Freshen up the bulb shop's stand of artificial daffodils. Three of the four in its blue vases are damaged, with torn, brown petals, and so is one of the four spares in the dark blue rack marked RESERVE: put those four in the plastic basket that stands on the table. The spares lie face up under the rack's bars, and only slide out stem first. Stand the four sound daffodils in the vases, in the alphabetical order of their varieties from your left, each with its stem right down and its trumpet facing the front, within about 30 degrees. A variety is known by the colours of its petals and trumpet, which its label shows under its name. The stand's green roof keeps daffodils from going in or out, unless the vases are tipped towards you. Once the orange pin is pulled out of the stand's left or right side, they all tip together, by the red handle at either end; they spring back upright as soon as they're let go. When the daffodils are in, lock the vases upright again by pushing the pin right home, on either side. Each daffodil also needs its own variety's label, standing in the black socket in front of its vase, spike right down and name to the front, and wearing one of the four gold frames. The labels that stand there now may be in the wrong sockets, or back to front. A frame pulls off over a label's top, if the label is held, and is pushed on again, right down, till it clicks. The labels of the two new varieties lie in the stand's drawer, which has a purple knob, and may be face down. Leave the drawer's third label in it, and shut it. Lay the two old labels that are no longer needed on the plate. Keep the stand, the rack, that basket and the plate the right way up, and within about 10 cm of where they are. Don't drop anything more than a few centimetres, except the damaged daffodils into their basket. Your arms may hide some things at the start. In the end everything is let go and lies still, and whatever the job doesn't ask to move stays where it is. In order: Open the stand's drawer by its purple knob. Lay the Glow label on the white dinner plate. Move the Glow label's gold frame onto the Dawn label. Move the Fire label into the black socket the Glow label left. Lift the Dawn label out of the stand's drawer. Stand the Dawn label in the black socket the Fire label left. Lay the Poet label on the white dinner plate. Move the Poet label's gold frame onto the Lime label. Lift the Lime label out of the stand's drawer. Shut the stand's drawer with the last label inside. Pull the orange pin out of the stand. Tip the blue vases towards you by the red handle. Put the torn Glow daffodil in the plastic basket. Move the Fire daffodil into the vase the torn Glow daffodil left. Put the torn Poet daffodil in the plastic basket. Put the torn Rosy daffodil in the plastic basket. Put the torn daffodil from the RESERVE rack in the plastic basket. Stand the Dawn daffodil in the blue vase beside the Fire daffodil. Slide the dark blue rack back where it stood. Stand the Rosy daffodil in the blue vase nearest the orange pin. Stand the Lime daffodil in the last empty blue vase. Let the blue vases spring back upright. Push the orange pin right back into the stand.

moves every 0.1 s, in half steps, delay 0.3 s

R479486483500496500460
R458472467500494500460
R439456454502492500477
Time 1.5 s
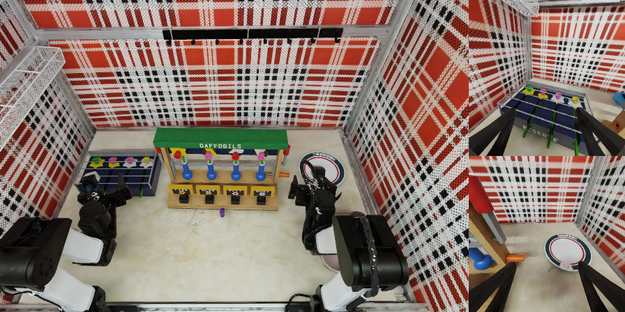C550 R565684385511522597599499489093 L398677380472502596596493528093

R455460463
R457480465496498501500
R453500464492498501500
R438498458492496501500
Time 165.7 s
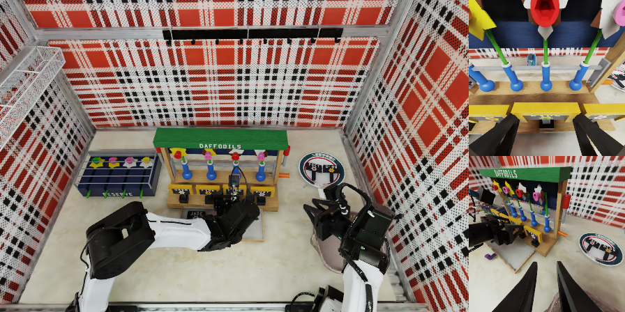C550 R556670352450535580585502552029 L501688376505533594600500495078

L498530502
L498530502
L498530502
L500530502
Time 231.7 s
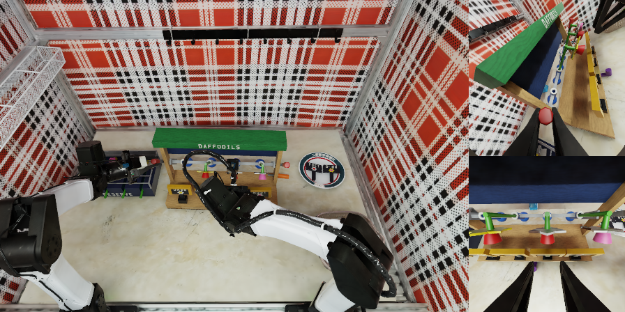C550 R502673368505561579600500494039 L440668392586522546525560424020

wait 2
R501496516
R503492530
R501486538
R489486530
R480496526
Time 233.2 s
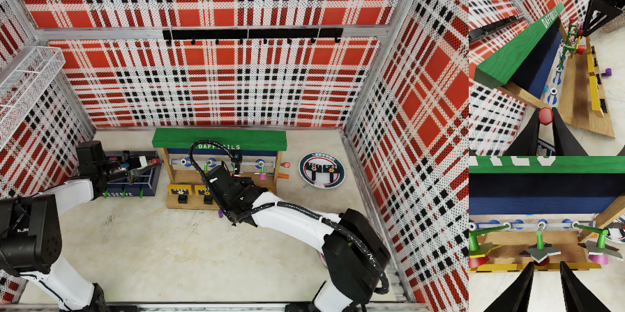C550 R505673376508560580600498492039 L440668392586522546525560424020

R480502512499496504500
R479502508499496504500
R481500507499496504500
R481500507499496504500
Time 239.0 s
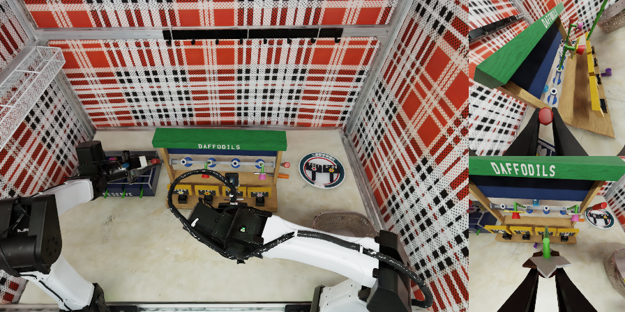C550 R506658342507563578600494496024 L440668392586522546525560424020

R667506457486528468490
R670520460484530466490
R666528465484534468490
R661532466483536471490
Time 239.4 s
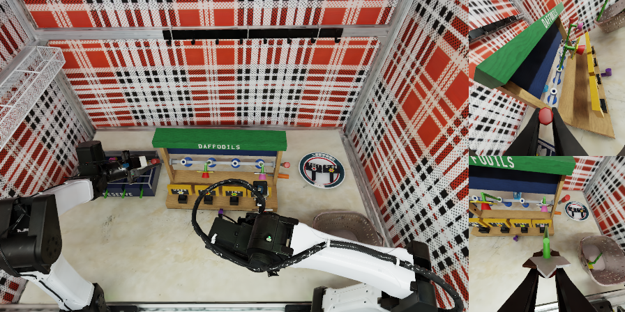C550 R526656334520565573598484487024 L440668392586522546525560424020

R656538465481540475490
R652542463480542477490
R644548465481550483490
R636550466481554485490
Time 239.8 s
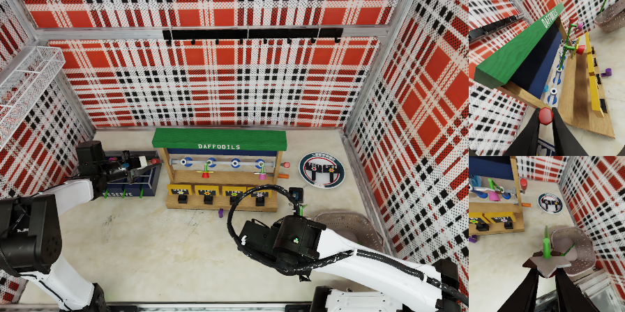C550 R551661330542565564591472469024 L440668392586522546525560424020

R584534479486536490490
R533516492491512495490
R498502502494494499490
R498502500496496499490
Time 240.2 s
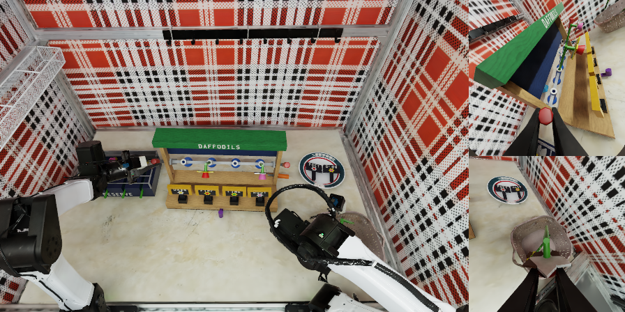C550 R575668325564565541573463443024 L440668392586522546525560424020

R501502496493498497490
R503502493495498497490
R503502493
R503502493
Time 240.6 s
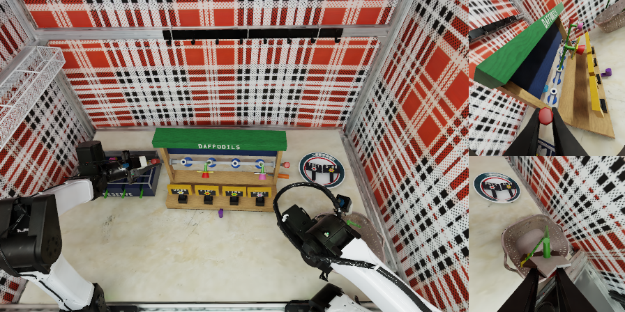C550 R574668326563565542574464444024 L440668392586522546525560424020

R503500495
R501500496
hold
hold
hold
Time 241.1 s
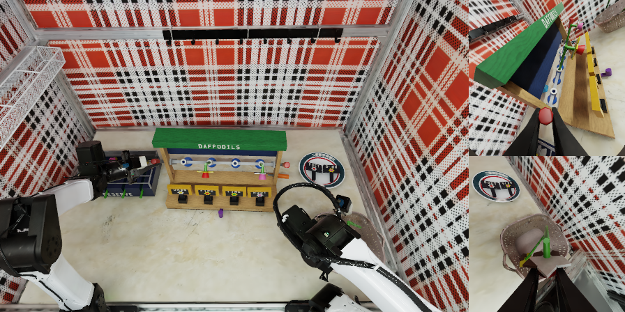C550 R575668326564565542574462445024 L440668392586522546525560424020

hold
hold
R500500500500502502521
R500500500500502502521
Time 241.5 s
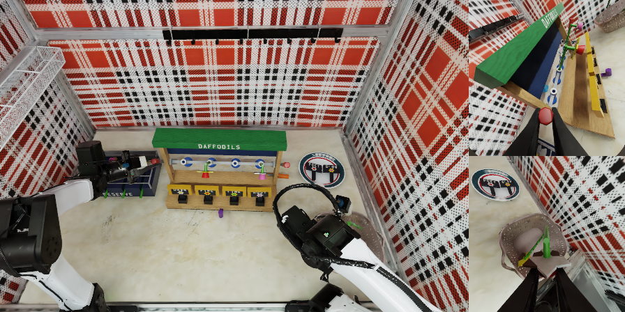C550 R575668325564565541574461446024 L440668392586522546525560424020

R500500500500502502518
hold
hold
hold
hold
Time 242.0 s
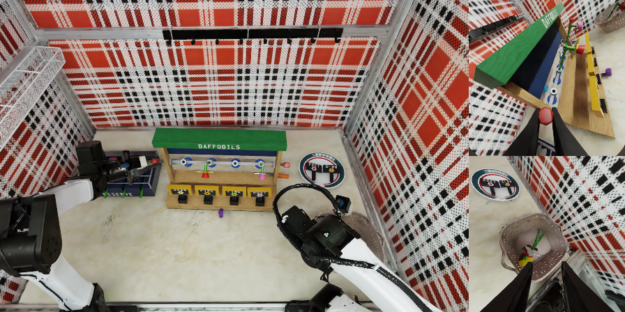C550 R575668325564565541574461446043 L440668392586522546525560424020

hold
R477508522501494508500
R457516542504488513500
R439520559507484517500
R429520569509478519500
R424518574512476520500
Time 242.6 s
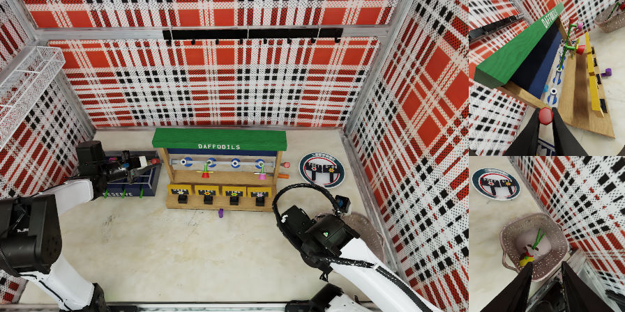C550 R573669327562566542576462447043 L440668392586522546525560424020

R422516575514474522500
R418514575514472522500
R415512574514472522500
R413510574514472520500
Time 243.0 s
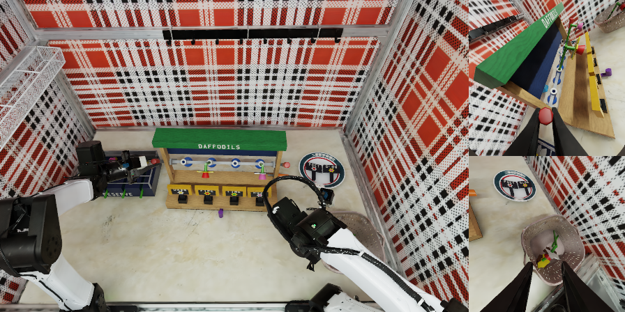C550 R564673336554570548582469453043 L440668392586522546525560424020

R411506572516470520500
R409502573518468521500
R407498571520468521500
R405494571522466519500
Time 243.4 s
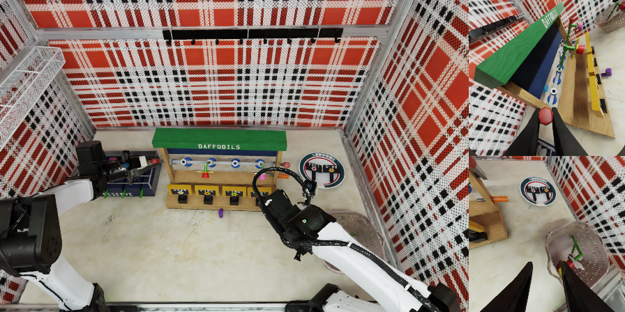C550 R554676345542572556589477462043 L440668392586522546525560424020

R403494570522466519500
R408490567521468517500
R428488551519476515500
R437486544519478513500
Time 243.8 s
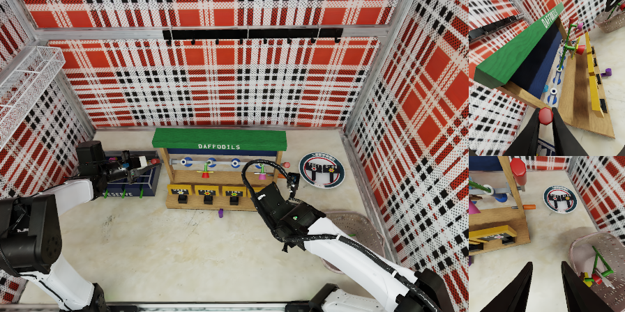C550 R542677354528570565595487473043 L440668392586522546525560424020

R442482539519480513500
R445486536516480511500
R449488531514482510500
R454488528514484508500
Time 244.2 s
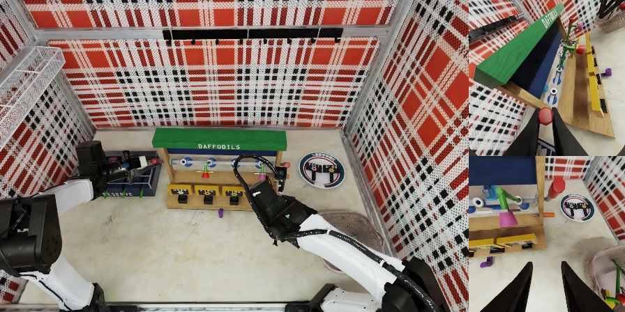C550 R534676361517567572598494482043 L440668392586522546525560424020

R459488523514484508500
R463488521512486508500
R465488520512488508500
R465488520511488506500
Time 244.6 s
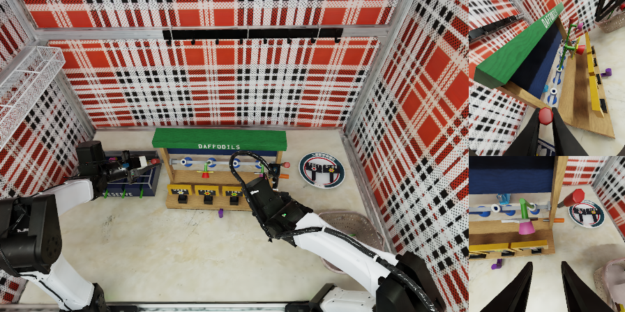C550 R530676364512565575599496487043 L440668392586522546525560424020

R467488518511488506500
R470488515509490507500
R476488512509492507500
R479490510507492505500
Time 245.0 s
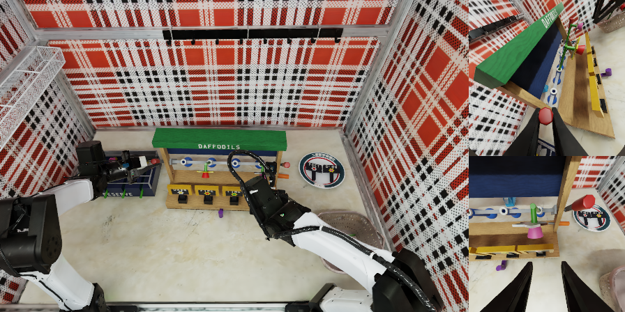C550 R527675365509563577599497490043 L440668392586522546525560424020

R481490507507494505500
R483490507507494505500
R483490507507494505500
R485492507505496503500
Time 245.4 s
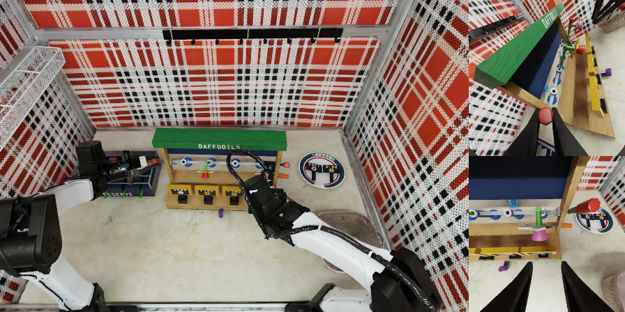C550 R526675366508563577600498492043 L440668392586522546525560424020

R490496504
R494498501
hold
hold
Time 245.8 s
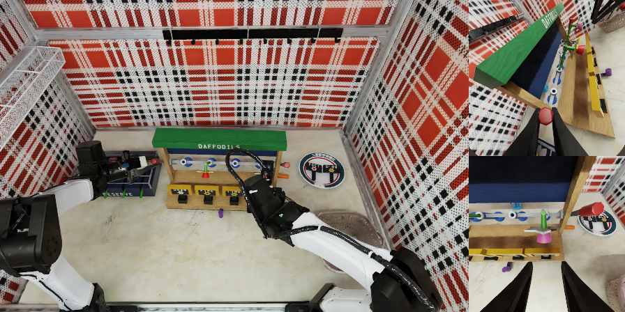C550 R524674367505561579600500494043 L440668392586522546525560424020

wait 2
R503494518
R505488532
R505480542502502502500
R505472538505502503500
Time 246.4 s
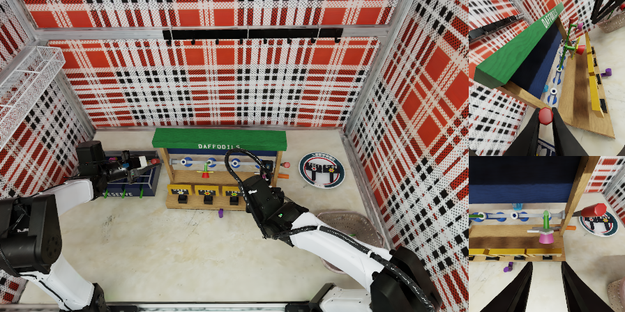C550 R524674367505561579600500494043 L440668392586522546525560424020

R500476533505502505500
R499484531
R501490530
R502488524
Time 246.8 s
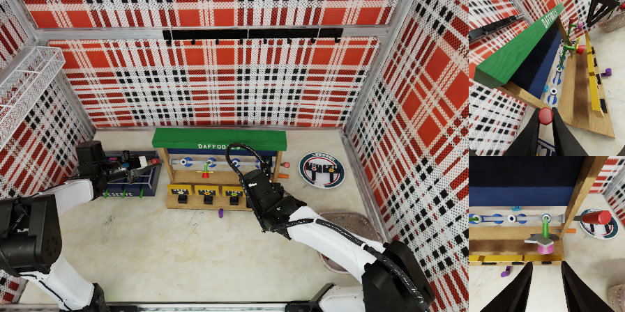C550 R524674371505562578600499494043 L440668392586522546525560424020

R502488522
R500488524505500503500
R501490526505500503500
R502492526505502503500
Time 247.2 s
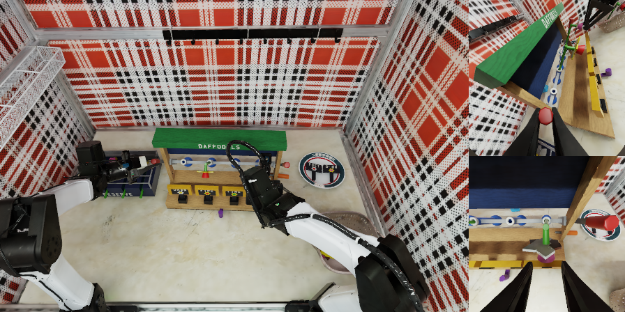C550 R524675374505562578600499494043 L440668392586522546525560424020

R501486520505502503500
R501484516507502503500
R500482514505502503500
R502482514505502503500
